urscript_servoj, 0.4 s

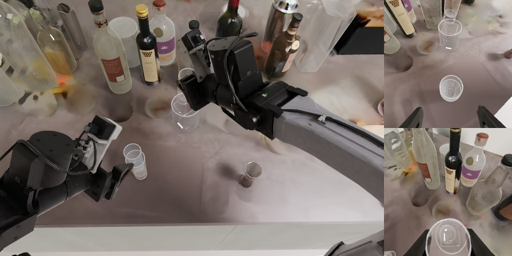R joints 36 95 76 -12 1 -1, 405 -13 224, 69 49 -53, 59 -81 0, 45. L joints -37 48 40 -30 0 -1, 229 141 181, 61 -46 -64, -60 -80 0, 69. Camera 3 3 702, 49 -4 -87, -3 -100 3
servoj([0.6267, 1.6551, 1.3244, -0.2166, 0.0106, -0.0121]) # right
rq_move(130) # right
servoj([-0.6503, 0.8446, 0.6943, -0.5309, 0.0052, -0.0100]) # left
rq_move(64) # left

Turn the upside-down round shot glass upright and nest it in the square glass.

servoj([0.6235, 1.6711, 1.3070, -0.2034, 0.0087, -0.0195]) # right
rq_move(255) # right
rq_move(65) # left
